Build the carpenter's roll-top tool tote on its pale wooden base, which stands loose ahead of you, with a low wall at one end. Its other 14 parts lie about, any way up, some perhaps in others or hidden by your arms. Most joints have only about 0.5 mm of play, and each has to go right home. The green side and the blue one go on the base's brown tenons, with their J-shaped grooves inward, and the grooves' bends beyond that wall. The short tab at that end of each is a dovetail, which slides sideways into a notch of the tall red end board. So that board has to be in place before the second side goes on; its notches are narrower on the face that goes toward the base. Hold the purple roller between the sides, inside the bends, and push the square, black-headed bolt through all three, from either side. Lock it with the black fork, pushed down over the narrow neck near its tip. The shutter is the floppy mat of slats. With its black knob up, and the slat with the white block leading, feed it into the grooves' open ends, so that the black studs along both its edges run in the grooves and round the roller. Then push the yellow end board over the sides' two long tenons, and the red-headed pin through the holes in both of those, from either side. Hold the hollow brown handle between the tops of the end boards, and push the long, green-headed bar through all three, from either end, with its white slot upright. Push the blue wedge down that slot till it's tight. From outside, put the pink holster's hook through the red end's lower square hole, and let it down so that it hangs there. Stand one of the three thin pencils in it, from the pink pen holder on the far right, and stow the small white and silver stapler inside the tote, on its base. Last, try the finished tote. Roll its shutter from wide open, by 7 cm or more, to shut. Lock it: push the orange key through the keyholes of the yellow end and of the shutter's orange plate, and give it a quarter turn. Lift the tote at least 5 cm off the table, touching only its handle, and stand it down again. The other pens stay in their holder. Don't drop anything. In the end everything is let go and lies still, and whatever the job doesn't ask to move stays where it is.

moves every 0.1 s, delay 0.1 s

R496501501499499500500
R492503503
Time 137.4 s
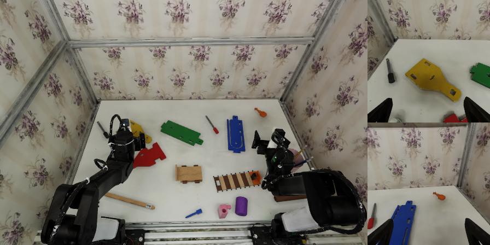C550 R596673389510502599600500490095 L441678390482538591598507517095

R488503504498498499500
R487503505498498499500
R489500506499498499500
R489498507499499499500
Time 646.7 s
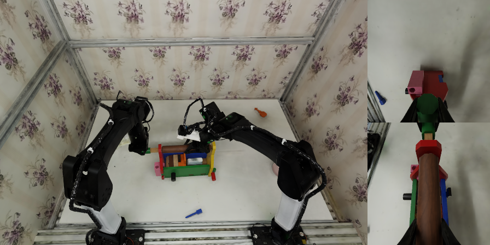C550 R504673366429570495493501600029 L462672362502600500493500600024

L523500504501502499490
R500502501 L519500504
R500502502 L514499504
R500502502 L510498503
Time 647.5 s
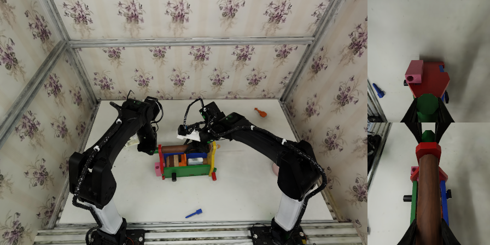C550 R504672366428569494493501600029 L469672363505600500493500600024

R500502501 L505498504
R500502501 L504498504
L504498504
L504499504
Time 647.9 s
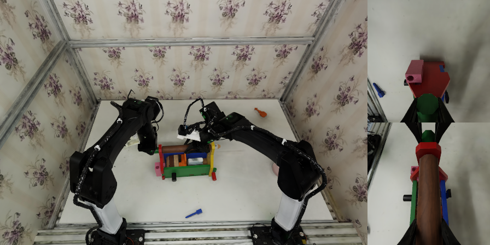C550 R504672366428569494493501600029 L470672363505600499493501600024

R500502501 L504499504
L504499503
L504499502502501502490
L504499503502501502490
L504498503502501502490
L504498503502501502490
L504498503
L504498503502501502490
R499502501 L504498503502501502490
L504498503502501502490
L504498503502501502490
L504498503502501502490
L504498503502501502490
L504498503502501502490
L504498503502501502490
L504498503502501502490
L504498503502501502490
L504498503502501502490
R500501501 L501499502501501501490
R502500501 L498500500500500500490
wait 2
R501500501500501500531 L498500500500500500530
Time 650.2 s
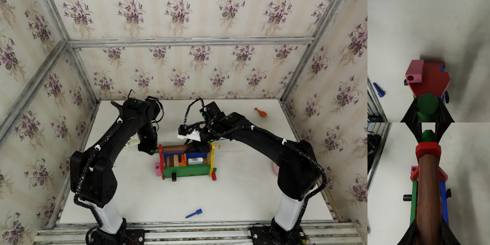C550 R504672366428569494493501600029 L470672363505600499493501600024

R501500501500501500531 L498500500500500500530
R502501500499500499521 L495500501501500502521
R504503496497500498500 L486501504502499507500
R504503495497500498500 L483501505503499509500
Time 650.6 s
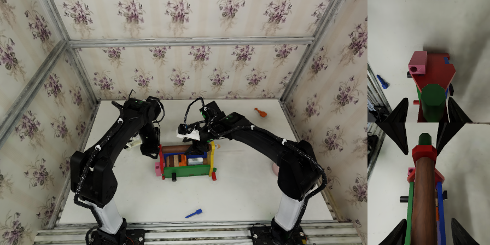C550 R503672367427569496493498600058 L474672362513599496494504600053

R504503496497500498500 L484501505503499508500
R503502496497500499500 L486501504502499508500
R503502497 L488501503502499507500
R508495499 L491497502503499504500
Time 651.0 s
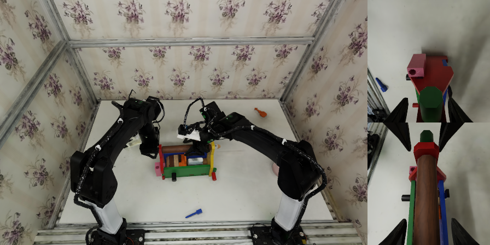C550 R504672367428569495493500600058 L472672362509600498495503600053

R514488499 L494492501505500501500
R519480499 L496486500507501499500
R523471501 L498479499509502497500
R523462500502499503500 L499476496511505496500
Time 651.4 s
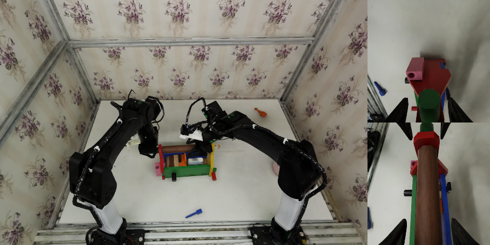C550 R509672367431572494495504600058 L471670362507600502495498600053

R522457498503499503500 L501476495511507496500
R524455497502500503500 L502480493510509497500
R527456496501500503500 L504484493508511497500
R534461499501502503500 L505489492507512498500
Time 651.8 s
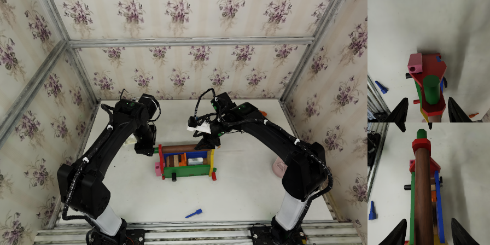C550 R516662370430572497498501600058 L470664360510599511502489599053

R538466500500503503500 L506491492506512498500
R534472498500502503500 L507493493506511498500
R534482500501502503500 L508493493506511498500
R535490501501502503500 L508493493506512497500
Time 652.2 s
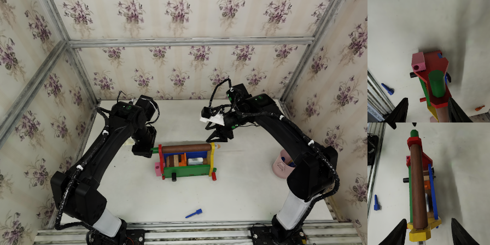C550 R527656373431572501504502600058 L470662358511599513511486598053

R537496503501503503500 L509494493506512497500
R536507503501503503500 L510494493506514497500
R533515502501502503500 L512495491506515497500
R530518502501501504500 L513495491505515497500
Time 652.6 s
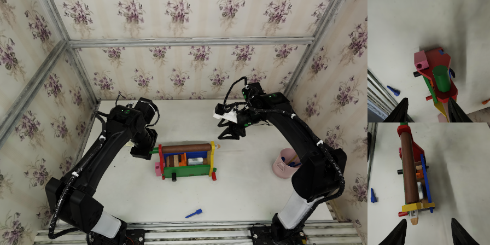C550 R541658376431573506512503599058 L471662355513598515523482596053

R527519506503501504500 L513496491505516498500
R526520508505501504500 L514496491506517498500
R524521508505501504500 L514497490505517498500
R524521508505500504500 L515498489506519497477
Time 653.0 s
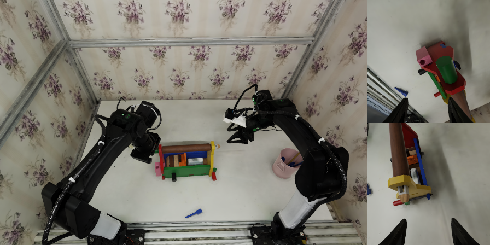C550 R552668378432573508517505599058 L473662351514598516537480591053

R525522510505500504500 L516498488506521497477
R520520508505500504500 L515498490505519497487
R519521508503499504500 L518499489506521498500
R518522507502499504500 L520500488506524498500
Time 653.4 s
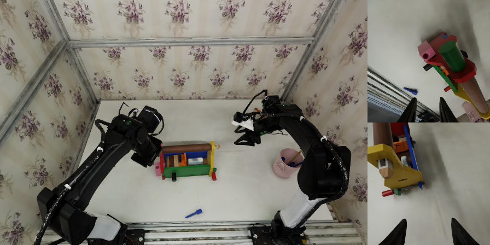C550 R559673381432572512519501598058 L476662347516597516551478583030

R512515505502499504500 L522503485506527498500
R505510501501498504500 L522502485506527498500
R498503499501497504500 L523503486506528498500
R496502498500498504500 L524503486506528498500
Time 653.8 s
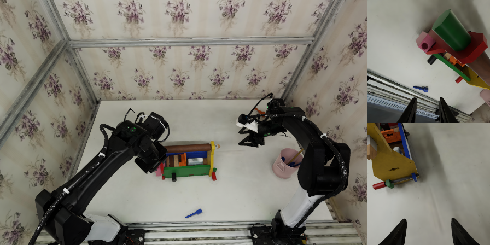C550 R565677383432572514520500598058 L481665341519597514573477564030

R496501498500498504500 L524504487506528499500
R496501498500498504500 L524504487506528499500
R497502498499499503500 L524505487505528498500
R497503497 L524506488505528499500
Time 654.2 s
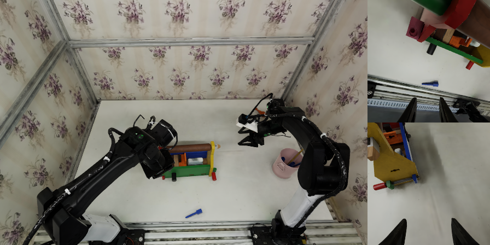C550 R564677383430570514519499598058 L486667337520597511587477544030

R499502498 L524506488505528499500
L526507488505528499500
L526509489504528500500
L526511489504528500500
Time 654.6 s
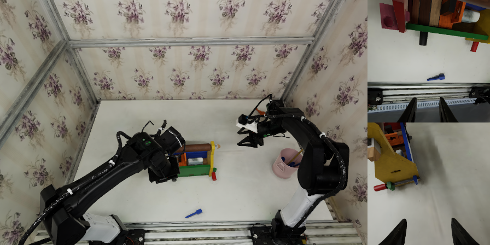C550 R563678383429569514519500598058 L492670331521597508597478514030

L526513490504528501500
L526513490504527501500
L526512491504527501500
L526513492504527502500
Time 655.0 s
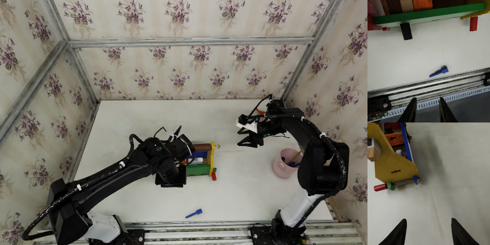C550 R563678383429569514519500598058 L498673327519598505598481491030

L525513492504527502500
L526513492504528502500
L526512493504528501500
L527511493504528501500
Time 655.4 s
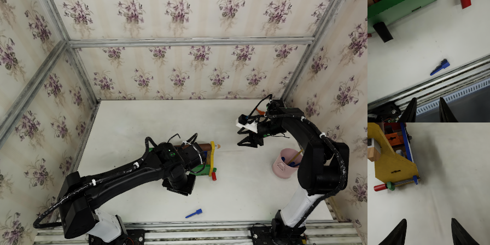C550 R563678383429569514519500598058 L503679323514599501593487464030

L528510494504527501500
L530509495504527501500
L530510495504527501500
L529511495503528502500
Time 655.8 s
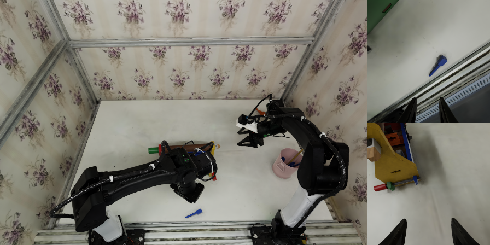C550 R563678383429569514519500598058 L509684320508600499578493438030

L527513495502528503500
L526514495502527504500
L524515494501526505500
L522515494500524505500
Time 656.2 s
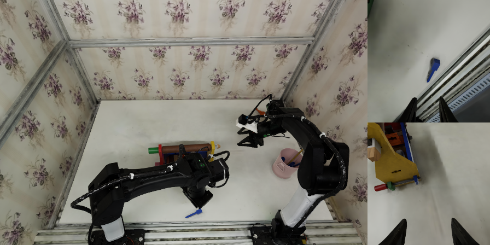C550 R563678383429569513519500598058 L516690318501600498559498420030

L516510496499518504500
L511509497498515505500
L508508497498512506500
L509509496498511506500
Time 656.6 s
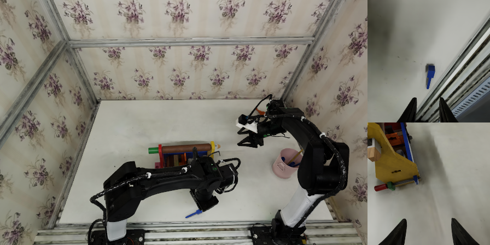C550 R563678383429569513519500598058 L519693318495600497546500411030

L506508495498509505500
L504507495498507505500
L504506496497506506500
L505507496497505506500
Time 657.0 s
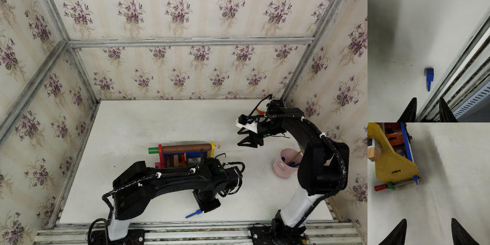C550 R563678383429569513519500598058 L520696317490599496540501408030

L504510496497505507500
L501508495497504506500
L501504495498503504500
L502501496
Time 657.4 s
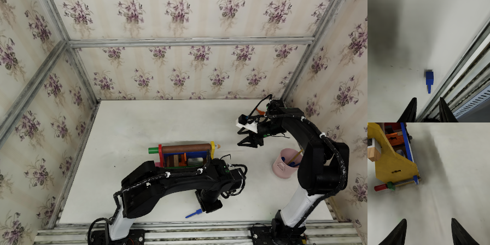C550 R563678383429569513519500598058 L521699317484599495537501407030

L502499496
L503500497
L503500496
L503501497
